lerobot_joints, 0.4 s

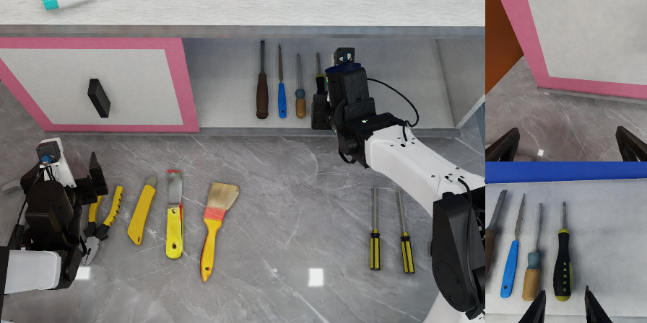R joints 18 107 71 -8 12 14, 485 -178 107, 72 2 -70, -1 -100 -4, 39. L joints -1 90 15 58 -13 -2, 361 339 84, 92 22 -34, 20 -98 -8, 96. Camera -1 -9 879, 42 1 -91, 0 -100 -1
{"right_j1.pos": 18.5, "right_j2.pos": 106.8, "right_j3.pos": 71.0, "right_j4.pos": -8.1, "right_j5.pos": 12.0, "right_j6.pos": 14.5, "right_grip.pos": 41, "left_j1.pos": -1.1, "left_j2.pos": 90.1, "left_j3.pos": 14.6, "left_j4.pos": 57.8, "left_j5.pos": -13.1, "left_j6.pos": -1.6, "left_grip.pos": 100}

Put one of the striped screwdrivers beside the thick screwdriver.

{"right_j1.pos": 20.6, "right_j2.pos": 94.3, "right_j3.pos": 57.2, "right_j4.pos": -6.6, "right_j5.pos": 14.2, "right_j6.pos": 16.6, "right_grip.pos": 42, "left_j1.pos": -1.1, "left_j2.pos": 90.1, "left_j3.pos": 14.6, "left_j4.pos": 57.8, "left_j5.pos": -13.1, "left_j6.pos": -1.6, "left_grip.pos": 100}
